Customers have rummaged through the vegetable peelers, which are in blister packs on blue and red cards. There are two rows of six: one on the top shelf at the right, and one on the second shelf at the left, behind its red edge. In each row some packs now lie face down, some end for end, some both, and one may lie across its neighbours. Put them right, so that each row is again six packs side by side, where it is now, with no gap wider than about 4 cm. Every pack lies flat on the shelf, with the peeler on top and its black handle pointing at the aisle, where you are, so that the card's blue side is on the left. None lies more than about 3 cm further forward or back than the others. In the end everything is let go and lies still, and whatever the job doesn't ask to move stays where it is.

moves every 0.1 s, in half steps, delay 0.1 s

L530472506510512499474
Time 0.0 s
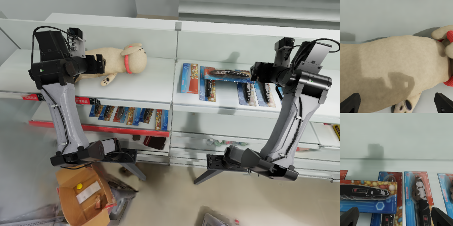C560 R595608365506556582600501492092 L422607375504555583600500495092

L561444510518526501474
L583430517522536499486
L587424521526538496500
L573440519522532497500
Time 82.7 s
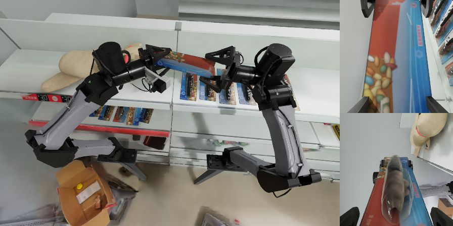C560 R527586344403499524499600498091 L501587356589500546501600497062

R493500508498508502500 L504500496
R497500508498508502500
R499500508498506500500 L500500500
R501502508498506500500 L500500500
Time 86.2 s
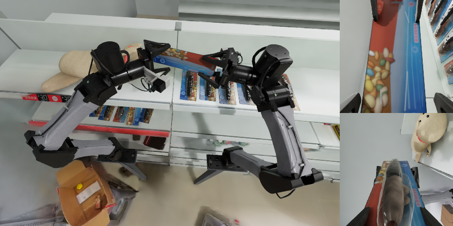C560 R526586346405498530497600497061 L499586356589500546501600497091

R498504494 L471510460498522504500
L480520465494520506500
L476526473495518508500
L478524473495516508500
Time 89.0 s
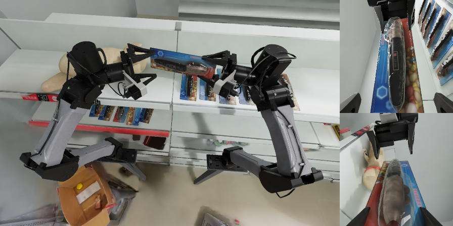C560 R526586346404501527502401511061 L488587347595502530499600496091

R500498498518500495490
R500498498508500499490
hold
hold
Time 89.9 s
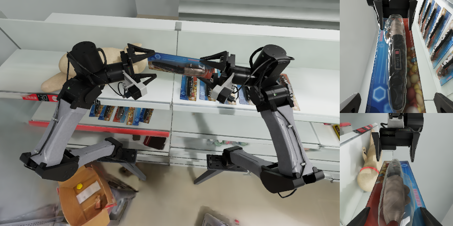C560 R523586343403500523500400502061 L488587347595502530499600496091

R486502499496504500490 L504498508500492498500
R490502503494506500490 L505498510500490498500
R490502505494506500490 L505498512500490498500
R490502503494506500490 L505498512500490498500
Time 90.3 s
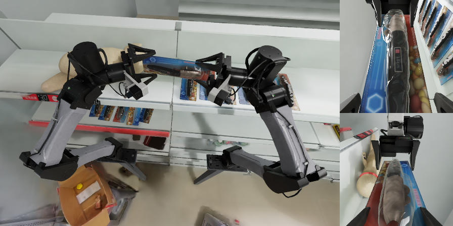C560 R520586341402500520500400502061 L489587348595502532499600497091

R492502504494506500490 L503498512500490498500
R496502506494508500490 L503498510500492498500
R499502508494508500490 L502498508500494498500
R501502510494508500490 L502498508
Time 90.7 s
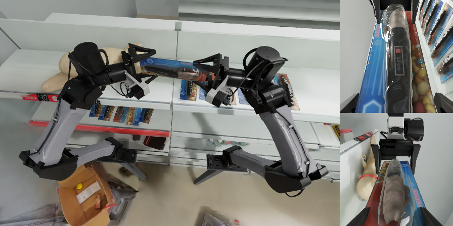C560 R518586340402500520500400502062 L489587348594502534499600497091

R503502510494508500490 L502498506
R503502510494508500490 L502498504500496498460
R503502510494506500490 L502498504500498498460
R502502506494506500490 L500500504498498498460
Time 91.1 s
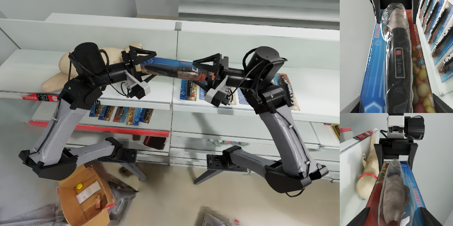C560 R518586340402501521500400502062 L489586349593502536499600497061

R502502506494504502490 L500500502498498498460
R502500506496504502490 L500498500500500500460
R502500504 L500498500500500500460
R502500504
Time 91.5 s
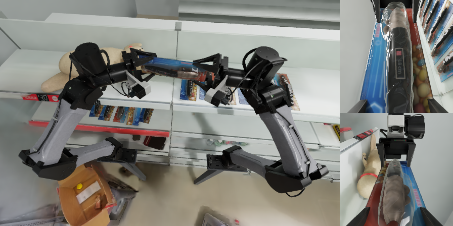C560 R518586341402501521500400503062 L489587349593502536499600496061

R502500504 L500496498
L500496498
L500496498
L498494496
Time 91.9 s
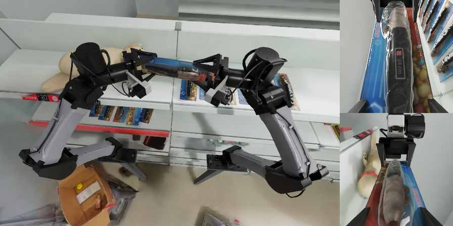C560 R518587341403501522500400504062 L490587349593503536499600495061

L498494496
R500496502 L498494496
R500496500 L500494496
R500496500 L498494496
R498496500 L498494496
R500496500 L500494496
R500496500 L500494496
R500496500 L498494496
R500496500 L498494496
R500496500 L500494498
L498496498
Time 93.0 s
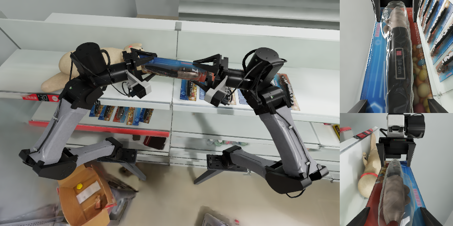C560 R518587341403501522500400504062 L489587349593503537499600495061

L498496500
L498496500
L500496500
L500496498
L500496498
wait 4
R500498500500500500518
R500498500500500500518
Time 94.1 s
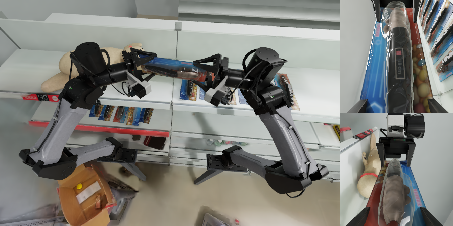C560 R518586341403500522501400504062 L489587349593503537499600495061

R500498500500500500516
R500512498502500494500 L500504500
R498516498501500492500 L500508502
R498518498501500492500 L500510502
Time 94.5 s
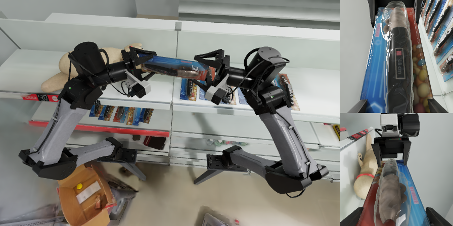C560 R518584341403497523504400505078 L489585349593501537500600498061

R526520492499498492514 L500510502
R551520489498498492514 L500510500
R573516477498498494508 L497518484480500495490
R573510451500488496500 L492524468465498490490
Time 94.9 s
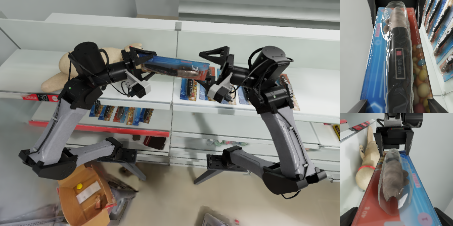C560 R526585345405499531502400504091 L489585349593500537500600498061

R543508445500482498500 L493534460451500487490
R513512451498478498500 L498546466441498486490
R491516460494476498500 L507558484433496488490
R492516472494482498500 L515566491429496490490
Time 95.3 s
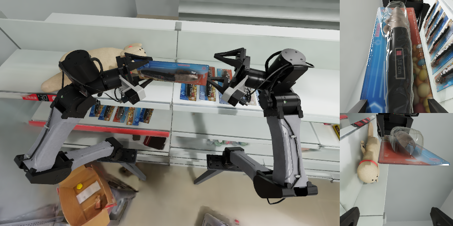C560 R533584341404499529502400501091 L487585339594497533510598480061

R493516478494486498500 L516562495429496490490
R495516482494488498500 L518560495429496490490
R495514486494492498500 L516558493431494490490
R498512492496494500500 L515554491431494490490
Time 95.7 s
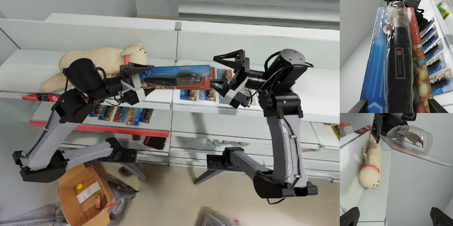C560 R532585338403500524501400503091 L490590335595500530515587453061

R498508496 L511554491431494490490
R500506500 L507548492433492488490
L507550490433492488490
L509550487433494490490
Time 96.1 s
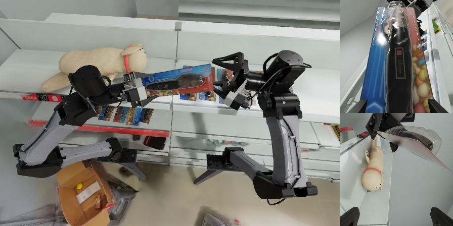C560 R532586338403500523501400504091 L492593331596501528519571433061

L507548490435492490490
L505548488435492490490
R500496502 L503554488435492492490
L501556490435490494490
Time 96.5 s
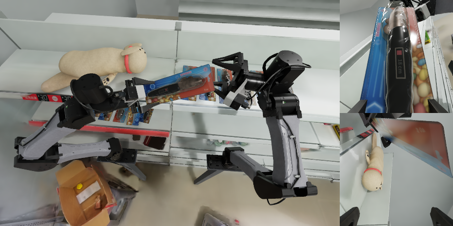C560 R532586338403500523501400504091 L493597325597502526521548415061

L501564492436488496490
L501572492436488500490
L506594496438488510490
L510610499443488518490
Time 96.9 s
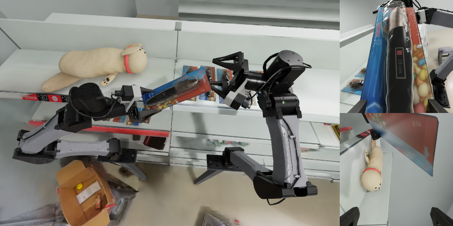C560 R532586338403500523501400504091 L492603320597505524523518404061

L508600501455488519490
L516600497463492522490
L524600493467494524490
L531608490468496528490
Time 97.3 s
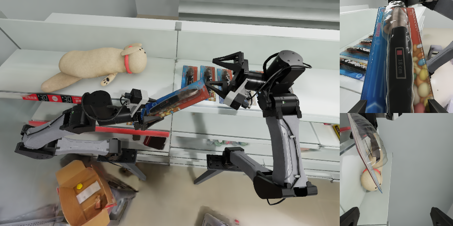C560 R532586338403500523501400504091 L494614318596517523523501403061

L543612479470500530490
L552608471472504532490
L556604462474506532490
L540580473481502523490
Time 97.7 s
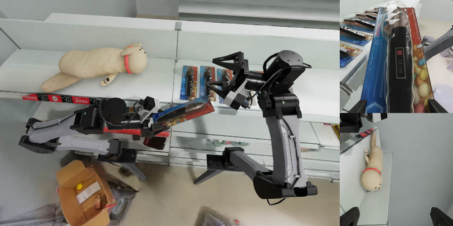C560 R532586338403500523501400504091 L499625314594530516519491402061

L539578476483500521490
L540578473485500519490
L550584469483502521490
L543564477487500515490
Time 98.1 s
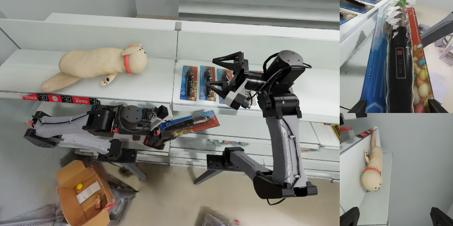C560 R532586338403500523501400504091 L505635308590542509517485403061

L541572489489494515490
L538580496489490515490
L538588500489486515490
L532572504493488510490
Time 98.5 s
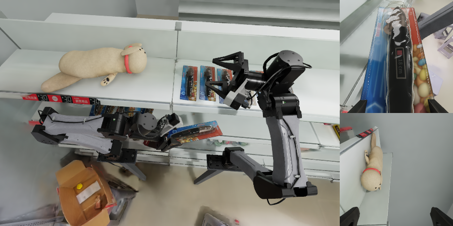C560 R532586338403500523501400504091 L512648305585553507520480404061

L525574514495484510490
L522574525497480508490
L522588535497474512490
L518578531499478512490
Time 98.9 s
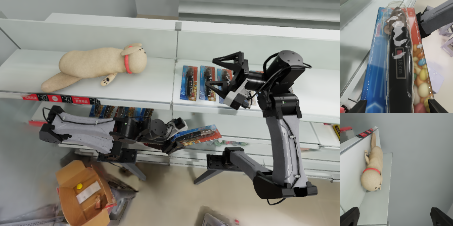C560 R532586338403500523501400504091 L515658306581558509526479406061

L510576539501476510490
L505574550502472508490
L502588560505468510490
L499574552505472510490
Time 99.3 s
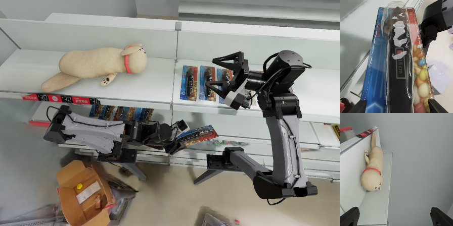C560 R532586338403500523501400504091 L516668310576563515536480409061

L494570557506470508490
L490566563506468506490
L483580573509464509490
L482570561509470509490
